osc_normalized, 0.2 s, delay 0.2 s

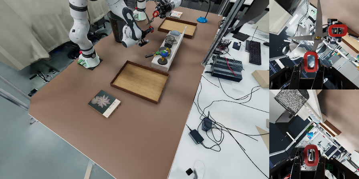R 393 -21 208, 30 95 -1, -68 21 -71, 40. L 408 30 340, -29 -96 -2, 70 -20 -69, 40. Camera 839 -1129 866, -29 49 -82, 87 49 -1

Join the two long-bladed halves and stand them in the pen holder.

[0.000, 0.000, 0.000, 0.000, 0.000, 0.000, 0.99, -0.005, -0.013, 0.000, -0.003, 0.007, -0.008, 0.99]
